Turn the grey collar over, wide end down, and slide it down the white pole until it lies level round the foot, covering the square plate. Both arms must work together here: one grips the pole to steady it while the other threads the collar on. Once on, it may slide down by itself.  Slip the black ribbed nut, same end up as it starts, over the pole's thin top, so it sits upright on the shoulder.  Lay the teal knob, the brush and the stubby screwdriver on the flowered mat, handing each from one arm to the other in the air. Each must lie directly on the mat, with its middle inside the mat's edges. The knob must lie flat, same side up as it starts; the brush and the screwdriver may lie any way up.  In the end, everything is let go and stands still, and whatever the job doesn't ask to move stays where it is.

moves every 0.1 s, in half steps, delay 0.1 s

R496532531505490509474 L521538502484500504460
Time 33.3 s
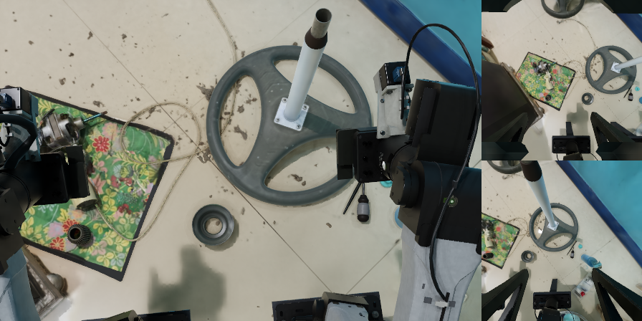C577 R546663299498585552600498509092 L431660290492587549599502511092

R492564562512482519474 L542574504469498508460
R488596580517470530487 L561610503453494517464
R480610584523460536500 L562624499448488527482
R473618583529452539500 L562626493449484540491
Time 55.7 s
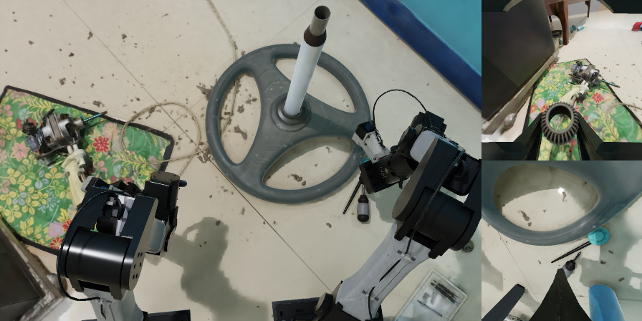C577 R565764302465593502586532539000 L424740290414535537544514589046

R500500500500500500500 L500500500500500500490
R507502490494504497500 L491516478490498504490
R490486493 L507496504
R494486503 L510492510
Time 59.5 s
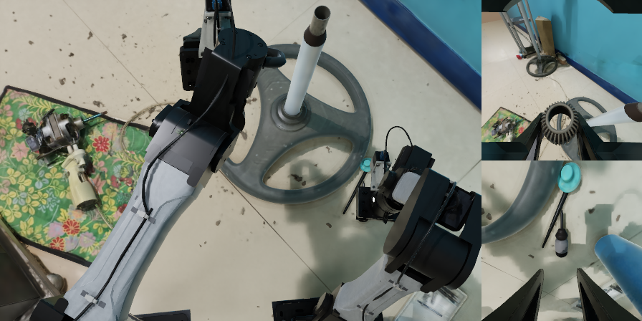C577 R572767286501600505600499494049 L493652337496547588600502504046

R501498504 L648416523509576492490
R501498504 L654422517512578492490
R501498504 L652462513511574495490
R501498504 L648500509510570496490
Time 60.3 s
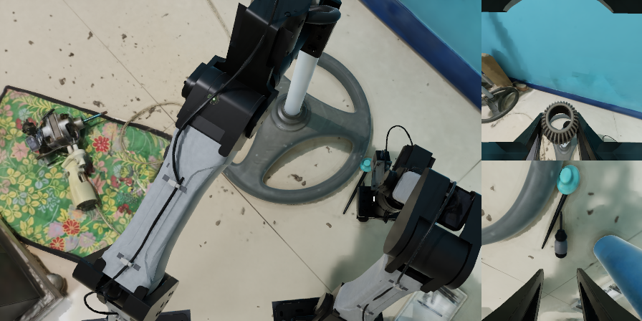C577 R572767287502600505600499494049 L525636343545532584588499453046

L520516495496512498490
L519516496496512498490
L519516496497510497490
L517516498499510499490
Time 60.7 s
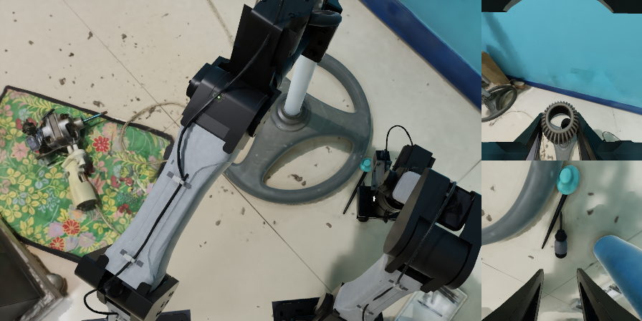C577 R572767287502600505600499494049 L526638343546533582587499451046

L513518496497508500490
L507510496497506500490
L504502499
hold
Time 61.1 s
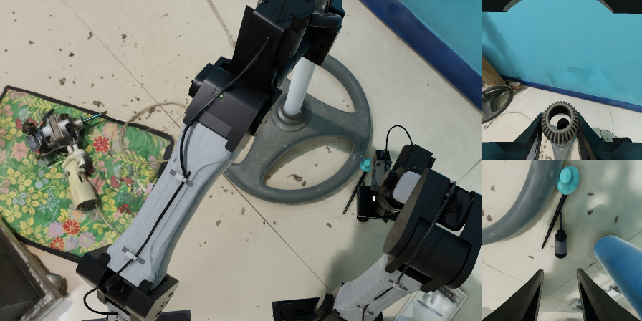C577 R572767287502600505600499494049 L528640343549534580586498448046

hold
hold
hold
L500512503
L504522504
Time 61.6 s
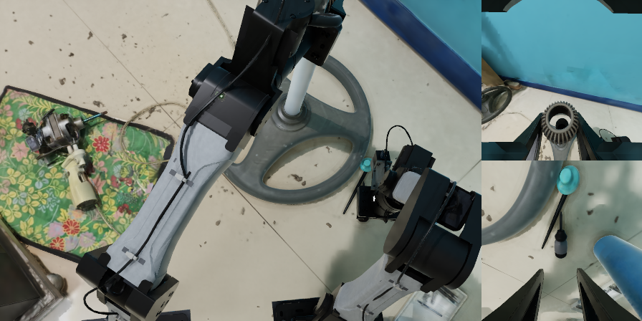C577 R573767287502600505600499494049 L529640342550534580585498447046

L503530500
L502524496
L500512492
L498500489
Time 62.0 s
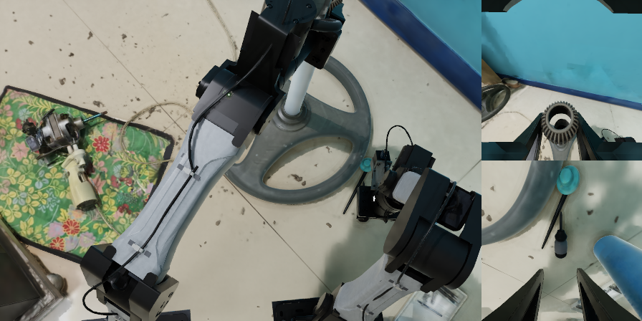C577 R573767287502600505600499494049 L530647344550536579585498447046

L496490490
L493484490
L495484491
L495484491
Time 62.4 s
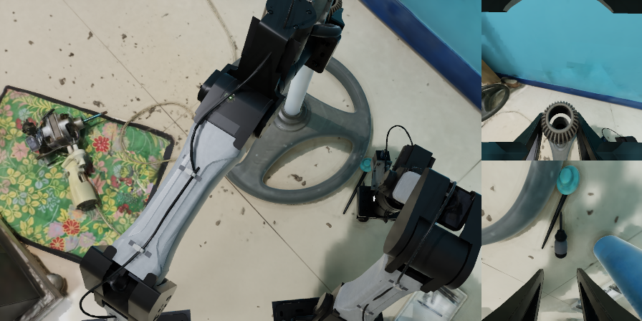C577 R573767287502600505600499494049 L530649344550536579585498447046

L496482493
L496482493
L496482493
L496484493
L496488496
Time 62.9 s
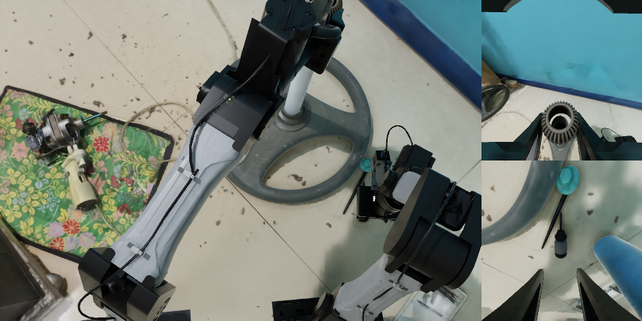C577 R573767287502600505600499494049 L530648343550535579585498447046

hold
L500504503
L498506504
L498506504
L500506503
L500506503
L500504503
L500506503
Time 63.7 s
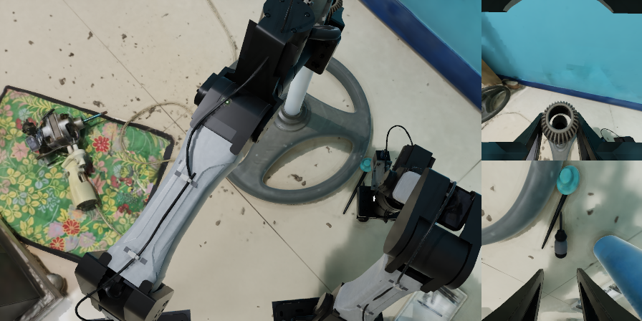C577 R573767287502600505600499494049 L530646342550534580585498447046

L501504501
L501504501
L501504501
L501504501
L501504501
L501504501
L501504501
L501504501
L501504501
L501504501
L501508501
L503514500
L503520500
L503526500
L501520499
L500516497
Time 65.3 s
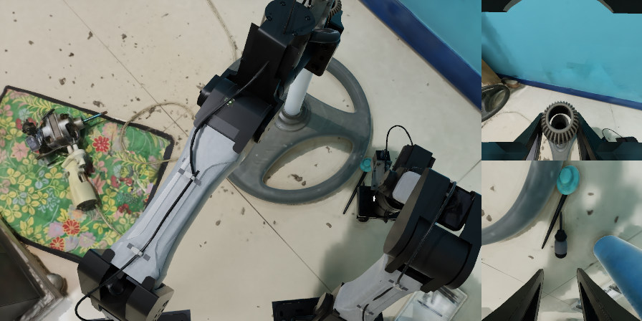C577 R573767287502600505600499494049 L530650343550535579585498447046

L499512496
L497506494
L497506491
L496510490
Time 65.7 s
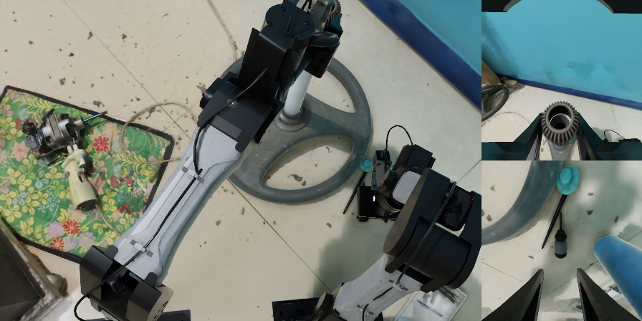C577 R573767287502600505600499494049 L530653344550533580585498447046

L496514490
L496518490
L497518491
L497518491
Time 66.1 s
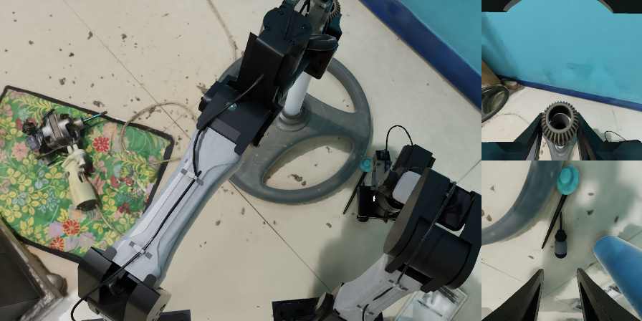C577 R573767287502600505600499494049 L530653343550532580585498447046

L497518494494500503490
L497518494494500503490
L497518494
L497518494
L499516496
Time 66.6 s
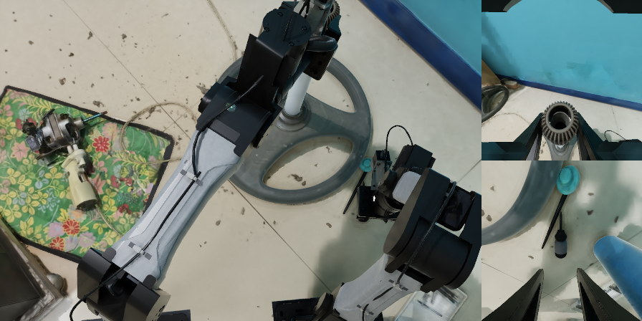C577 R573767287502600505600499494049 L530654343550533580585498448046

L500494497
L501490499
L501488499
L501490499
L500490500
L500490500
L499490499
L500490500
L500490500
L500490500
L500490500
L500490500
L500490500
L500490500
L500492500
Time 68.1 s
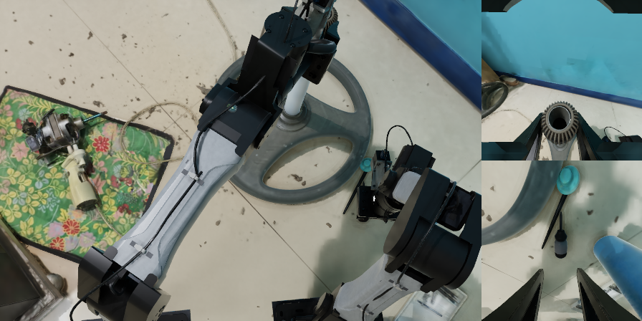C577 R573767287502600505600499494049 L530656343550535579585498448046

L499494499
L499496499
L499496499
L500506500
L500516500
L500526500
L497542497
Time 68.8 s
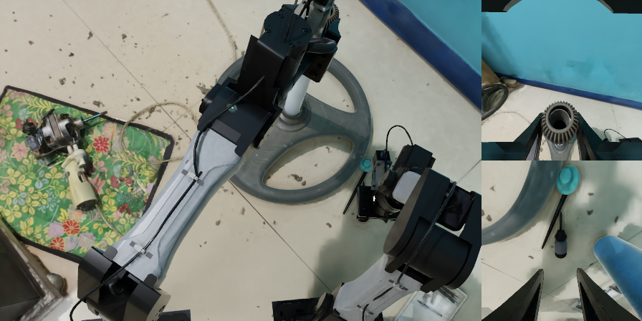C577 R573767287502600505600499494049 L530655343550533580585498448046

L497552497
L497552497496500504490
L497544497
L497540497
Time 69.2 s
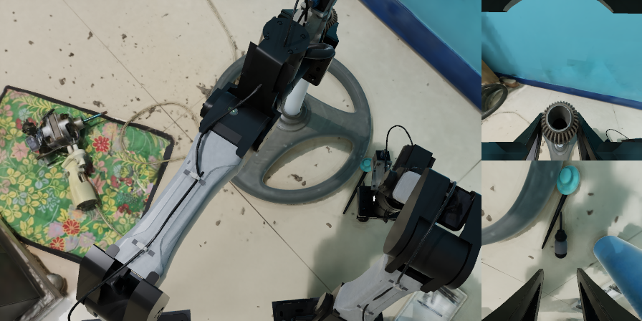C577 R573767287502600505600499494049 L530658343550532580585498448046

L497538497
L497536497
L499534496
L497530497
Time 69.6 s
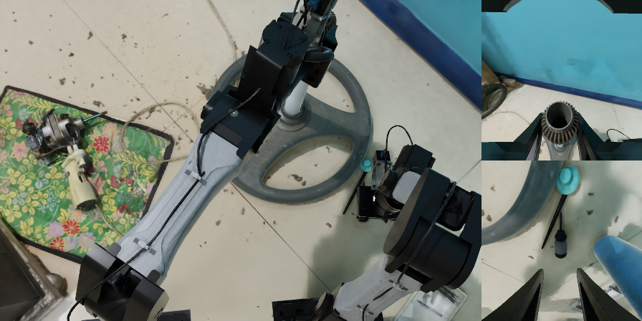C577 R573767287502600505600499494049 L530660343550532580585498448046

L497528497
L497526497
L497526497
L497522497
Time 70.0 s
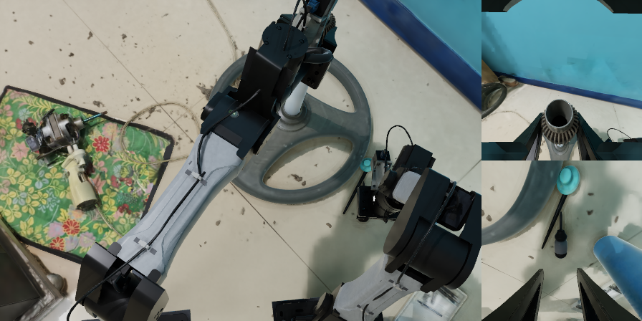C577 R573767287502600505600499494049 L530661343550533580585498448046

L499512499
L499504499
hold
hold
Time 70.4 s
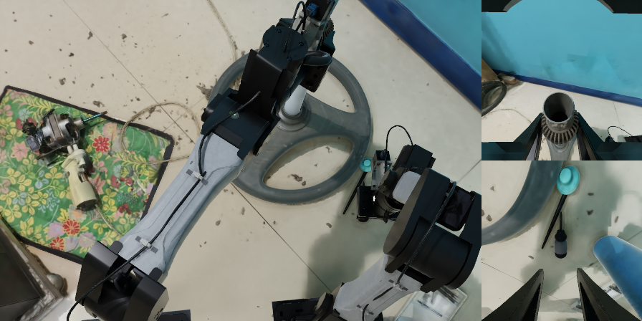C577 R573767287502600505600499494049 L530664343550534580585498448046

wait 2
R497536494501502501500 L500508500
R495570489500504503500 L501518501
R488584476494504505500 L501528501
R477580464490502510500 L500532500
R482560475493502507500 L500528500
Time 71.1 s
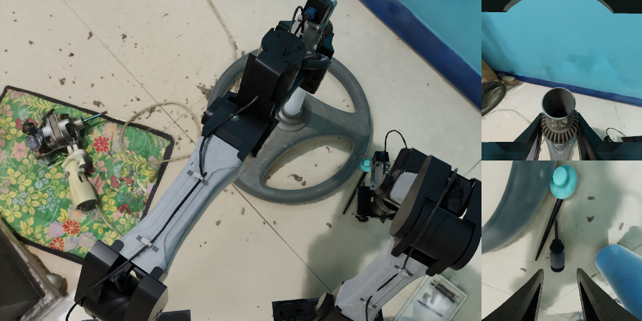C577 R574775289503600508600497493049 L530666343550533580585498448046

R486552483494500505500 L500524500
R488542487496500504500 L501516501
R492536494 L501512501
R494524497 L501510501
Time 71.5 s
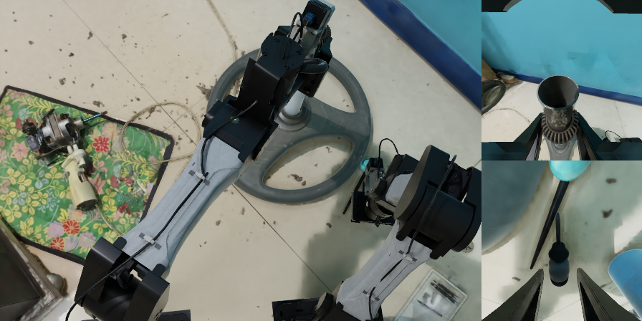C577 R573782287502600507600498493049 L530669343550534580585498448046

R494518497 L501508501
R493510496 L500506500499500501521
R493506496 L500506500499500501521
R492506494 L500506500499500501518
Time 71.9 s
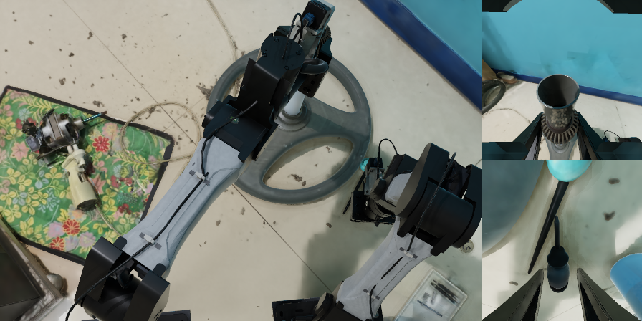C577 R573783287502600507600498493049 L530669343550534580585498448047

R493506496 L499506499
R493508496 L480492470
R493508496 L461480441
R493508496499500501487 L439494420484500498500
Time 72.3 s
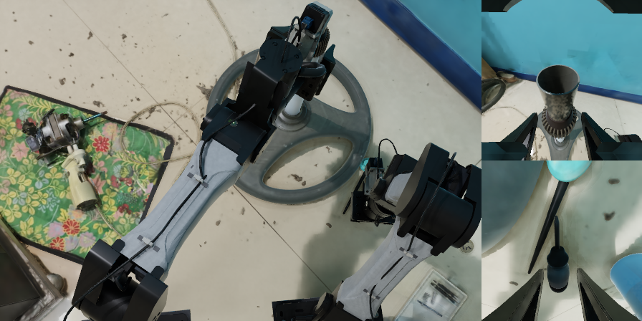C577 R573783287502600507600498493049 L529670341550535579585498448065

R492508494499500501487 L425516414469498496500
R493508493499500501460 L426574430448496494471
R493508493499500501463 L429620451434492491471
R493506493499500501476 L435644460425490488485
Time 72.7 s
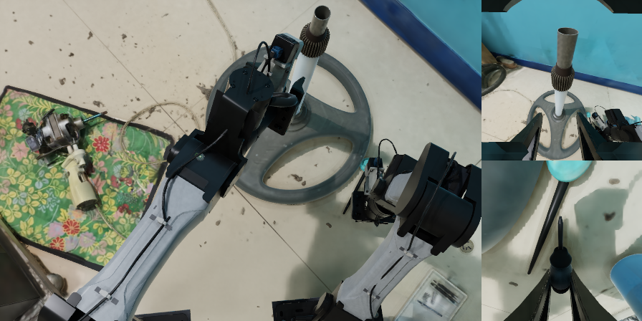C577 R573783287502600507600498493026 L516673326548548573586491450044

R493506493499500501476 L438650454421488486500
R486470491498502507475 L442642450421486483500
R476436489500502511490 L444644446418482483500
R434412494506506530490 L444652443416480483500
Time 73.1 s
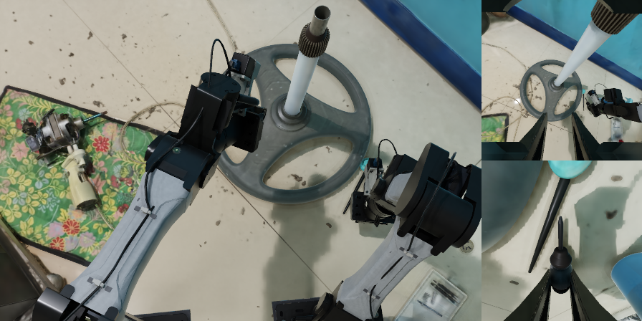C577 R572782285500600504600500493026 L504694320545572553589471465037

R405402516519508543490 L442656439413478483500
R369420522521506557490 L441648435416474483500
R344436521516502567490 L444642432416474483500
R331444522511498572490 L454618436427474484500
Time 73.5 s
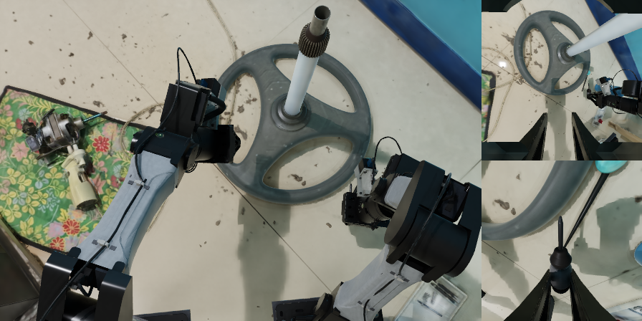C577 R558770284480598506597520491026 L492718311543587524590457492037

R330444523506496574490 L462600445437476485500
R330438523505496575490 L480562461458484487500
R332432520502496575490 L494534479473490489500
R337424519499496578490 L500520486485494492500
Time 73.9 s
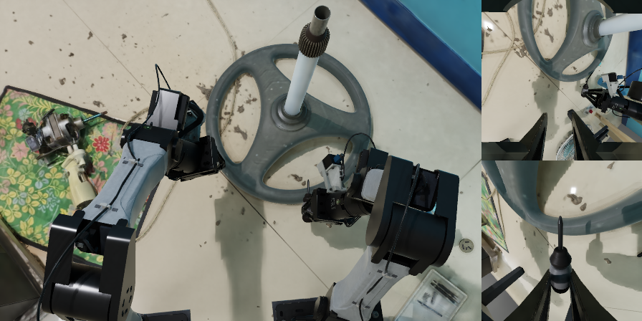C577 R533764285449586505585552495026 L486731305545589506588454513037

R338416518495494579490 L500518489486496494500
R344410518493492580490 L498518489486496497500
R347406515492492582490 L499518490487496495500
R371412509489492573490 L499514493489496497500
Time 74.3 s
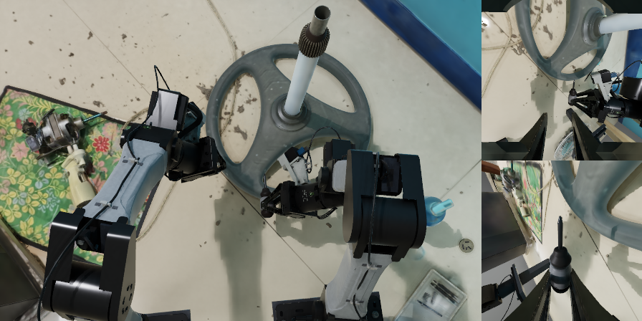C577 R509755287422563498563578499026 L486732304547588504587453515037

R391420504487492565490 L499508496493498498500
R430438508492496546490
R462456509496500531490
R483468508499502520490 L501498504
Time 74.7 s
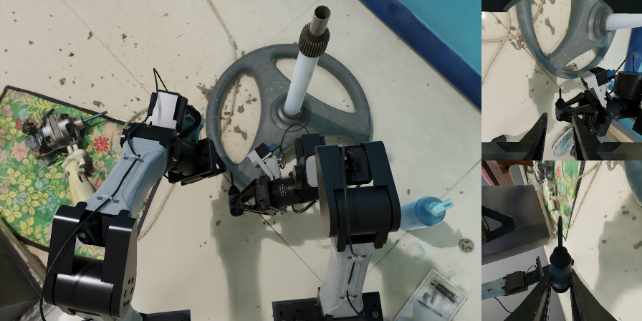C577 R495747287409541491542591496026 L486734303548588501586453518037

R488476508500502514490 L501498504
R490480507501502510490 L501498504
R491482505501500510490 L500498506
R493484504501500507490 L500498506
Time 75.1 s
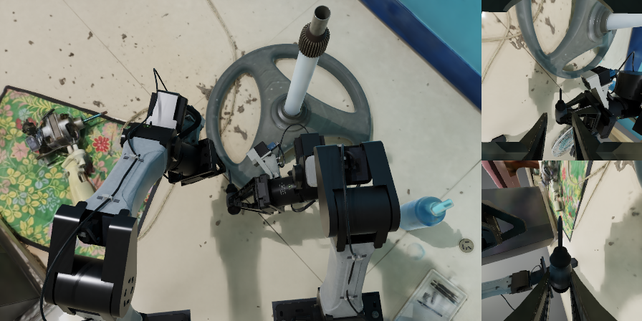C577 R494745288408537492538593495026 L486734303548588500586453518037

R494488503503500506490 L500496506
R497494500 L500496506
R500496500 L500498503
hold
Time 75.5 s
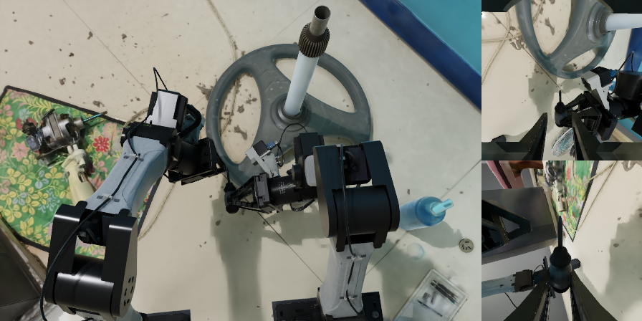C577 R493744288406534492535594495026 L486734303548588501586453518037

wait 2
L511526495499500501500
L523554487496502501500
L527564482494502503500
L526566470490502504500
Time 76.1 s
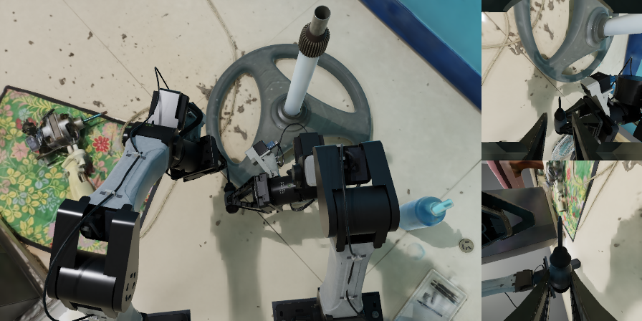C577 R493744288406534492535594495026 L486735305548587503586452517037

L522550474493502504500
L518542478494500503500
L513538479496500504500
L512534478496500504500
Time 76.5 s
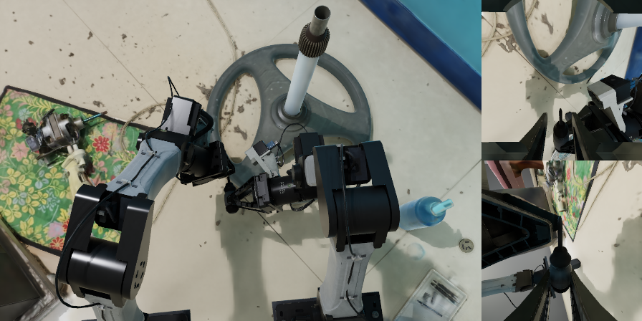C577 R493744288406534492535594495026 L491743304548587501586452518037

L508526479496502504500
L503518480
L502510484
L505504487499502501500
